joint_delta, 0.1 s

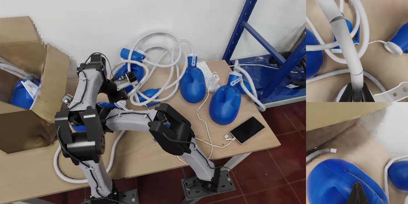R joints 59 125 99 -9 29 -9, 382 270 147, 79 35 -51, 57 -72 39, 0. L joints -4 107 97 -66 30 70, 395 87 168, 17 -51 -84, -97 -21 -7, 15. Camera -117 56 793, 59 -11 -80, -19 -98 0

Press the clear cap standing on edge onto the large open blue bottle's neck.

R496512492467489505500 L510504492490484510485
